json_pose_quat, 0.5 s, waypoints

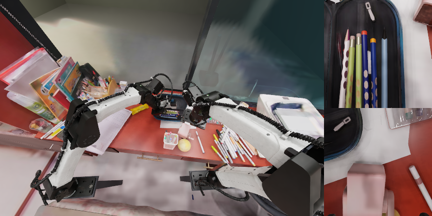R 260 -251 117, 17 -9 -98, -39 -92 2, 71. L 356 -117 74, -2 -57 -82, -99 14 -7, 16. Camera 17 -62 637, 55 -6 -83, -5 -100 4
{"right": {"position": [0.260, -0.251, 0.117], "rotation": [0.027, 0.975, -0.200, 0.091], "gripper": 0.071}, "left": {"position": [0.356, -0.117, 0.074], "rotation": [0.203, 0.619, -0.726, 0.219], "gripper": 0.016}}

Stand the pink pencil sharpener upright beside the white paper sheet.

{"right": {"position": [0.269, -0.240, 0.090], "rotation": [0.005, 0.974, -0.226, 0.011], "gripper": 0.072}, "left": {"position": [0.339, -0.062, 0.136], "rotation": [0.206, 0.621, -0.725, 0.213]}}
